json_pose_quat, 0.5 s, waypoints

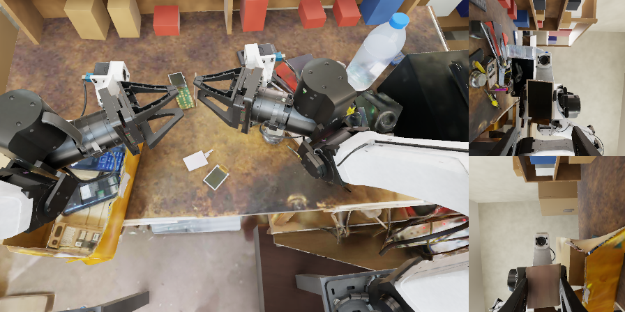R 356 -13 205, 40 91 -3, -4 -2 -100, 34. L 327 35 211, 34 -94 -1, 2 0 100, 57. Camera 86 -17 590, 36 -8 -93, -11 -99 4
{"right": {"position": [0.356, -0.013, 0.205], "rotation": [0.683, -0.700, 0.159, -0.133], "gripper": 0.034}, "left": {"position": [0.327, 0.035, 0.211], "rotation": [0.693, 0.699, 0.132, 0.116], "gripper": 0.057}}

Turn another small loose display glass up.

{"right": {"position": [0.351, -0.013, 0.211], "rotation": [0.691, -0.694, 0.147, -0.139], "gripper": 0.031}, "left": {"position": [0.327, 0.035, 0.212], "gripper": 0.058}}
